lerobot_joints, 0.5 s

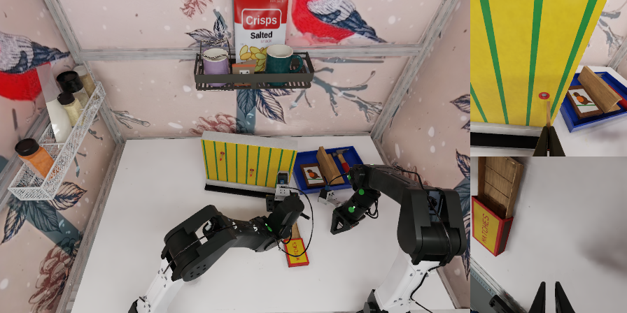R joints -3 106 68 -67 -20 -39, 266 -260 57, -23 37 -90, 49 -75 -44, 11. L joints -58 124 72 34 -44 -22, 390 -102 130, 95 -21 -23, -18 -97 16, 4. Camera -121 64 888, 65 0 -76, -2 -100 -1
{"right_j1.pos": -3.1, "right_j2.pos": 106.0, "right_j3.pos": 68.3, "right_j4.pos": -67.4, "right_j5.pos": -20.3, "right_j6.pos": -39.3, "right_grip.pos": 12, "left_j1.pos": -58.0, "left_j2.pos": 124.0, "left_j3.pos": 71.7, "left_j4.pos": 34.1, "left_j5.pos": -43.8, "left_j6.pos": -22.2, "left_grip.pos": 4}

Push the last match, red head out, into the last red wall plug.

{"right_j1.pos": -3.2, "right_j2.pos": 105.5, "right_j3.pos": 67.2, "right_j4.pos": -66.9, "right_j5.pos": -21.9, "right_j6.pos": -39.3, "right_grip.pos": 11, "left_j1.pos": -58.0, "left_j2.pos": 124.0, "left_j3.pos": 71.7, "left_j4.pos": 34.0, "left_j5.pos": -43.9, "left_j6.pos": -22.2, "left_grip.pos": 0}
